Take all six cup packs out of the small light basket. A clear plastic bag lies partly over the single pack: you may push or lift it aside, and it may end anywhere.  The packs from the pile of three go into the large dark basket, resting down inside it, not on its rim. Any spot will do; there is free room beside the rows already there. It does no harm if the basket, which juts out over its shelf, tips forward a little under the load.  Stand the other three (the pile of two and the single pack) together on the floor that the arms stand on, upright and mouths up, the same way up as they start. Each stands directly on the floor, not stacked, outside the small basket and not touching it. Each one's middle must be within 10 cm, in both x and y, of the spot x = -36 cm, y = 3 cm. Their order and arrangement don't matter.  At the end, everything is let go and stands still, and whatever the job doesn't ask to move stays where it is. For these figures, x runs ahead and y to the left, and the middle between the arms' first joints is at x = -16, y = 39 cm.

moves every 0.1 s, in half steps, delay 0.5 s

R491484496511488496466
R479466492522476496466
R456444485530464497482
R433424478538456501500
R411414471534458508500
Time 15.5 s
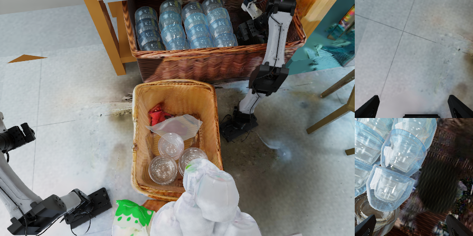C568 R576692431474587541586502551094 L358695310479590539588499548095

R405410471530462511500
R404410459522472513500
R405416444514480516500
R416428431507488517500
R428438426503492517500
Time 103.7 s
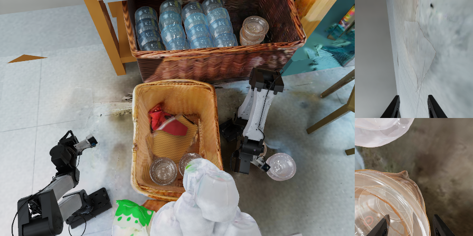C568 R581759311532594511435530430060 L378749332473540588511592461040

R499434497
R496406498500508500500
R495392502499516502500
R489398513502530501500
R485408517505542503500
R479414516503552504500
R476414513502554505500
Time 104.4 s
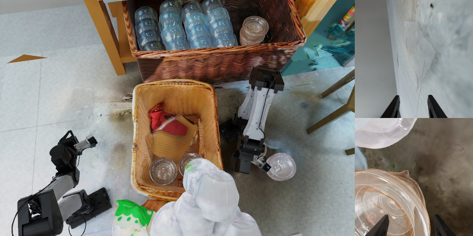C568 R581753309532594509435529430060 L378749332473540588511592461040

R472414511499556506500
R471416508497558505500
R469418509497558505500
R469420509495558506500
R467420508494558508500
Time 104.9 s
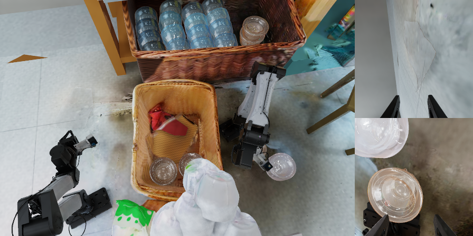C568 R577737309530595498419524446060 L378749332473540588511592461040

R467420508492558507500
R463422506490558506500
R462422505487558507500
R461426503485556508500
R458426499484556510500
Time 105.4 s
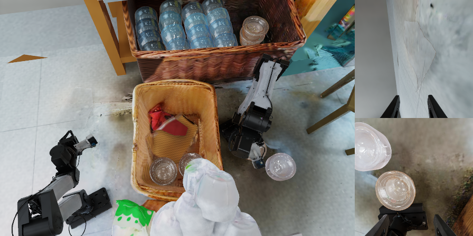C568 R571723308523596483405519476060 L378749332473540588511592461040

R452432498482556509500
R448436496482558509500
R442446496483558507500
R440450495483558507500
R434460494486558506500
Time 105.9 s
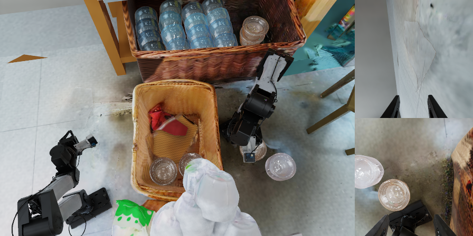C568 R564710307511595470401515509060 L378749332473540588511592461040

R427466490486558506500
R421476488487560504500
R416480485487560504500
R412488483487560504500
R410494484487560503500
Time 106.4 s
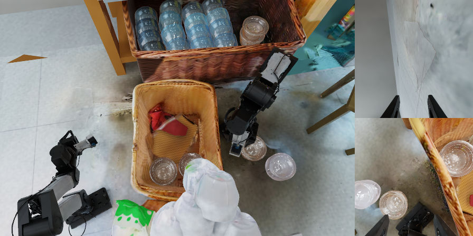C568 R555703307498593462410515541060 L378749332473540588511592461040

R405504484487560503500
R404512486487558503500
R402520485488558501500
R402522485487558503500
R401522484487558503500
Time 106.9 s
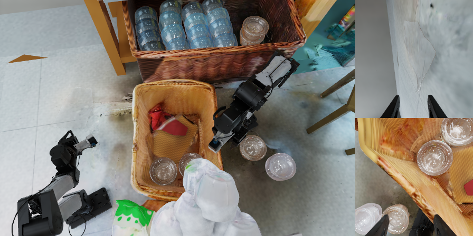C568 R542704306487592463431518570060 L378749332473540588511592461040

R402524485487556504500
R401524484487556507500
R402526487487556507500
R402528487487556507500
R401528488487558507500
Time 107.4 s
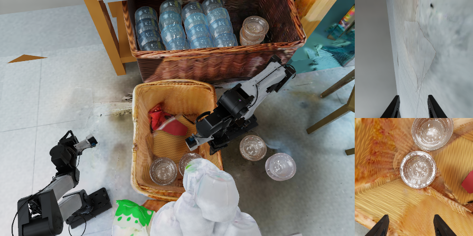C568 R527712304481593467460524589060 L378749332473540588511592461040

R400530490487558509500
R400530490487558509500
R405530493486556511500
R414524493486550511500
R425518494487544512500
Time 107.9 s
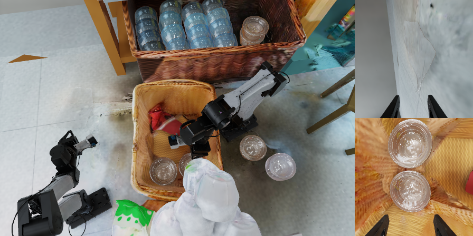C568 R512722302475593472491527596060 L378749332473540588511592461040

R440502495491532513500
R448500496492528512500
R455502500493526510500
R457506501496526509500
R462508501496522507500
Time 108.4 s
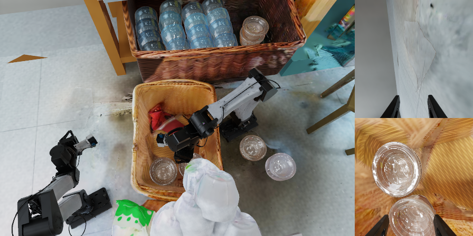C568 R500732300469592475520532593060 L378749332473540588511592461040

R463504502497520510500
R463502502497518510500
R465502503497518510500
R463502502498518508500
R470498503498516508500
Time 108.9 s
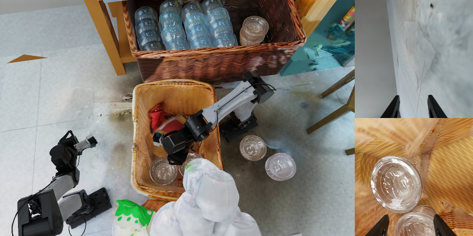C568 R495736299466591477532534588060 L378749332473540588511592461040

R471492504498512508500
R473486504499510511500
R476486504499508511500
R476486504500506509500
R478488504500506509500
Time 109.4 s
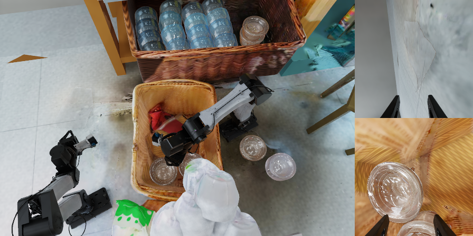C568 R493739299465591478538535585060 L378749332473540588511592461040

R478486504500506509500
R478486504500506509500
R478486504500506509500
R478486504500506509500
R479486503500506509500
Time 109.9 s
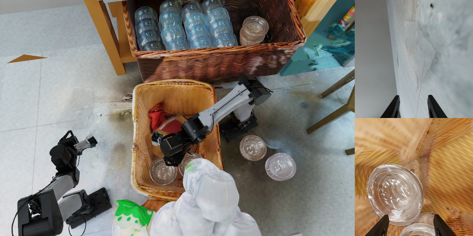C568 R493739299465591478540536585060 L378749332473540588511592461040

R479488503500504509500
R484488501501502507500
R487490500499502506500
R487490498
R487490498
R489490499
R489490499
R489490499
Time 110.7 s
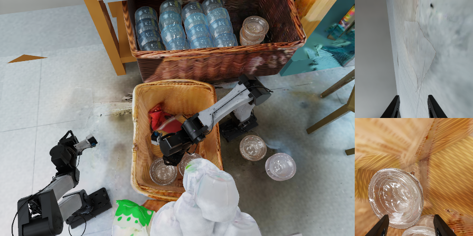C568 R491738300463590479540536584060 L378749332473540588511592461040

R489490499
R489490499
R489490499
R489490499
R492492498
R492492498
R495494497
R496494498
R496494498
R496494498
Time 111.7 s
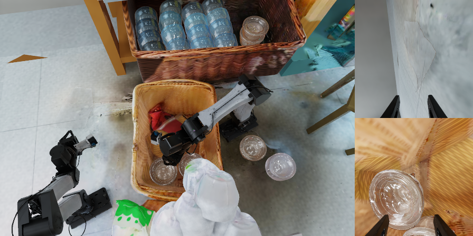C568 R491738300462590479540537584060 L378749332473540588511592461040

R496494498
R497494496
R497496496
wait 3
R499532493506498492500
R498594486516496477500
R502622483520494470500
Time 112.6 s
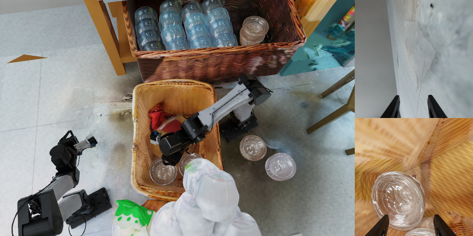C568 R490737300461589479540537584060 L378749332473540588511592461040

R509596491514496476500
R513540493505496489500
R508496493
R508492493
R510492494
R510492494
R510492494
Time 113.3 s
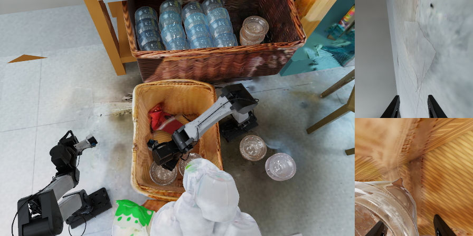C568 R489754299474596487544524586060 L378749332473540588511592461040

R510492494
R510492494
R510492494
R509492496
R507492499
R506494501
R506494501
R506498501
R508500502
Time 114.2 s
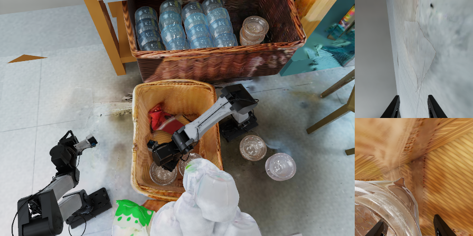C568 R489754298473595487544524587060 L378749332473540588511592461040

R508500502
R508500502
R508500502
R508500502
R507500504
R507504504
R505506503
R505506503
R505506503
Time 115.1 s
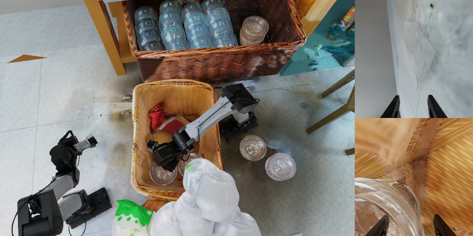C568 R489753298472595486543525587060 L378749332473540588511592461040

R505506503502500496460
R505506503502500496460
R504506502502500496460
R502504501501500498479
R500506500501500498481
R500506500501500498481
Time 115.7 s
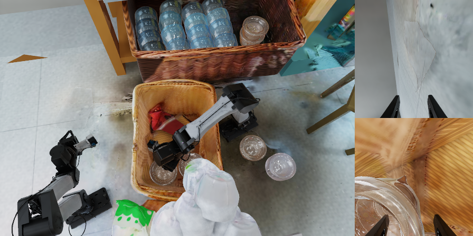C568 R489753298472595486543525587042 L378749332473540588511592461040

R501506498501500498481
R502464501494500508490
R503422504487500518490
R507386508482486522490
R508368511482472522490
R523380516488458519490
R533392523495452515490
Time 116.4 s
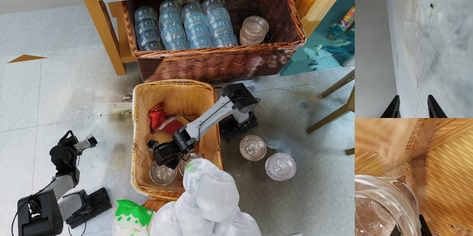C568 R490752298473595486543525587019 L378749332473540588511592461040

R547398526497446514490
R556398526499442515490
R564402525501440516490
R571408524501440516490
R578414523501440516490
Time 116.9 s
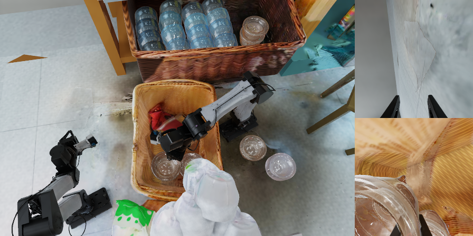C568 R494729301463589472525538589019 L378749332473540588511592461040

R581416522500440518490
R583414517497440519490
R584414511496440522490
R587420501496440522490
R589430493496440522490
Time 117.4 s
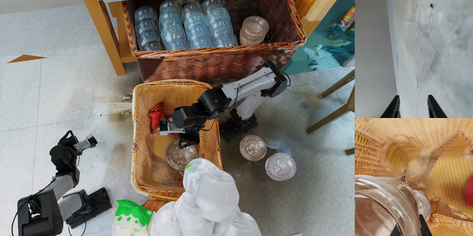C568 R506709308464584460491539592019 L378749332473540588511592461040

R588444486496440521490
R584456479497442519490
R580474473499442515490
R576484469502440514490
R567496469505442512490
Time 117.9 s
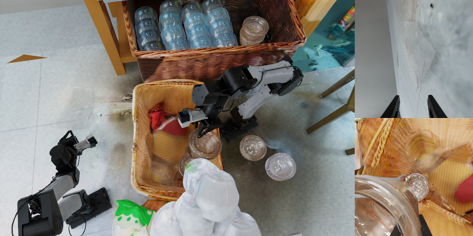C568 R523692312467579448455535582019 L378749332473540588511592461040

R561504468505442512490
R553512466508444511490
R548518466508446511490
R542528465511446510490
R536538469513448509490
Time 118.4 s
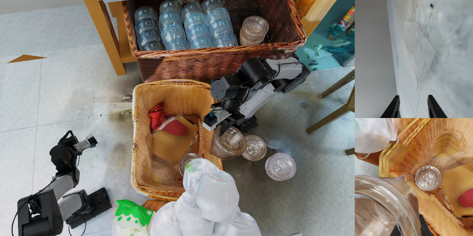C568 R540688310478578441426527562019 L378749332473540588511592461040

R531544469515450510490
R529548465515450510490
R527550464515450510490
R524550461515450510490
R521550459514452512490
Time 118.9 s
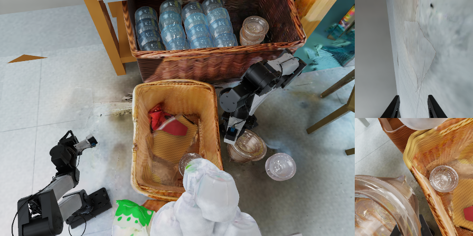C568 R551691305494581441407517533019 L378749332473540588511592461040

R521550457514452512490
R522552455514452512490
R523554453514450512490
R523556453515450510490
R523556453515452510490
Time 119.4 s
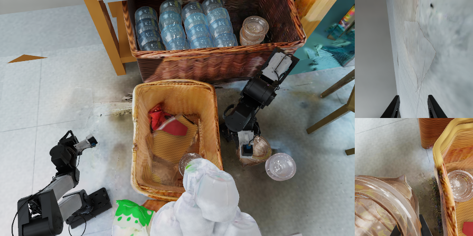C568 R560700300509587452401510501019 L378749332473540588511592461040

R524556452515452510490
R526556453515452510490
R525558454516450508490
R524560456516450508490
R524560456517450506490
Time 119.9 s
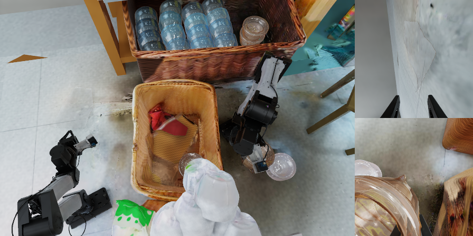C568 R566710294517593467405506469019 L378749332473540588511592461040

R526558457518450504490
R525558459517450502490
R525556459516450499490
R525556459517448497490
R527558460518448496490
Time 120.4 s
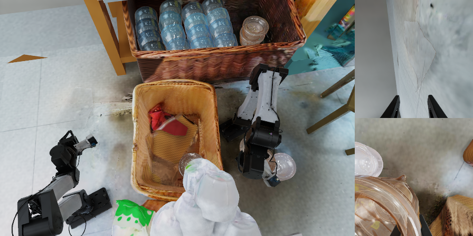C568 R572720286519597483420506440019 L378749332473540588511592461040

R526564462520448492490
R525568468521448488490
R522576473525448486490
R521576479526450484490
R519556494521464486490
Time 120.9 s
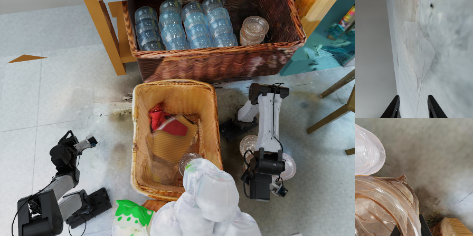C568 R577732279520598502443514419019 L378749332473540588511592461040

R513550504515478487490
R510542512511490492490
R509544509511496492490
R507552513513498493490
R507550513513498493490
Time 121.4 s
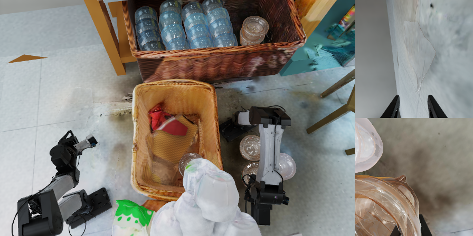C568 R580746271521596520470526408019 L378749332473540588511592461040

R506548514511500492490
R506542514510500494490
R506540514510500494490
R507538513512502495490
R506538514513502493490
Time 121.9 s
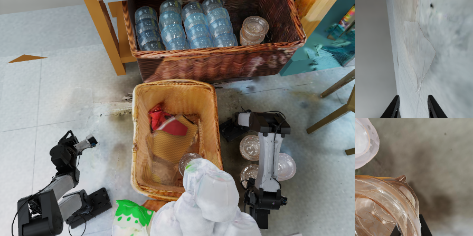C568 R580751271521596521474526407019 L378749332473540588511592461040

R507536517514502494490
R508530520514502494490
R506524519514502494490
R508522520514502494490
R508522520514502494490
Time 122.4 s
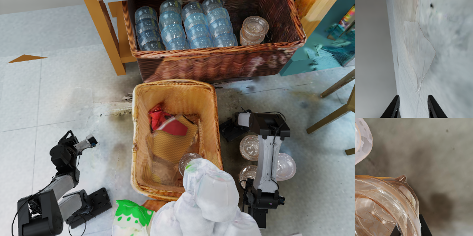C568 R580755270521596519475524406019 L378749332473540588511592461040

R508520520514502494490
R507522521514502494490
R507520521514502494490
R507520521514502494490
R507520521514502494490
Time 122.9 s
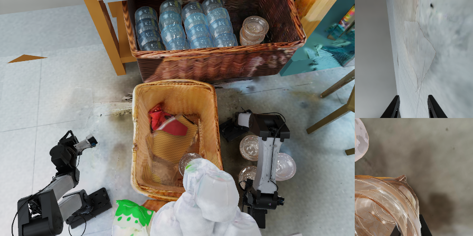C568 R580756270521596519475524406019 L378749332473540588511592461040

R507520521514502494490
R507520521514502494490
R507518521514502494490
R507518521514502494490
R506516519514502494490
R507514517512502495490
R507512517512502495490
R507510517512502495490
R507510517510502494490
R507510517512502495490
